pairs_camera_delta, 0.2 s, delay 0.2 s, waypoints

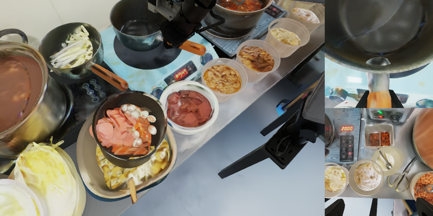R 614 -517 575, -31 10 94, 75 -58 31, 92. L 22 -193 571, -33 17 93, 69 -64 35, 24. Camera 591, 0 -45 -89

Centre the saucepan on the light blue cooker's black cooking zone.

L: position x=+15 y=+5 z=+15 rotation rx=+0.1 ry=+2.9 rz=+0.4 grip=-24
